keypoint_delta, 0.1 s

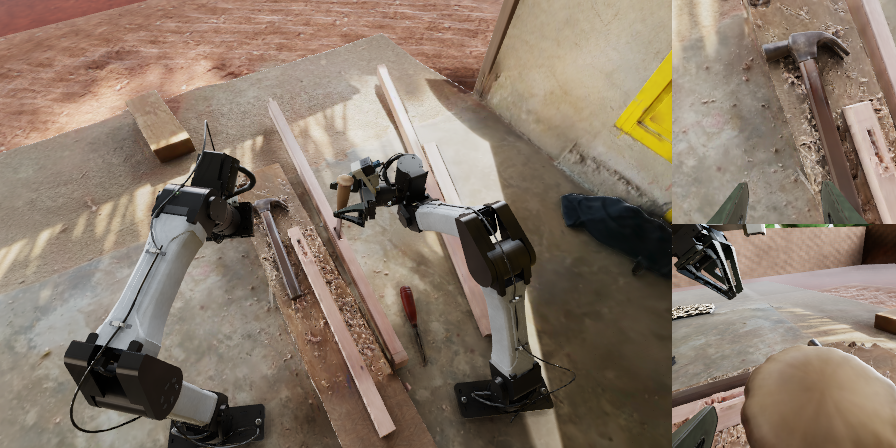R -17 690 539, -100 1 -9, -9 8 99, 91. L -231 639 430, -5 89 45, 99 1 10, 49. Camera 892, -2 83 56, 100 3 0

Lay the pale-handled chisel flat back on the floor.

R500494500500500495500497505 L500500500505500501496500500
